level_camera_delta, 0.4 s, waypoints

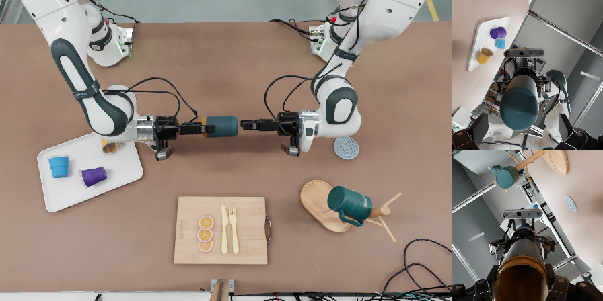R -49 772 360, 100 0 1, -1 87 50, 60. L 40 762 364, -100 -1 -2, 2 -87 -49, 89. Camera 1042, -1 94 34, 100 1 0

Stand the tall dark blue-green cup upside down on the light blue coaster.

R500500500500500500459 L474508493502500499500
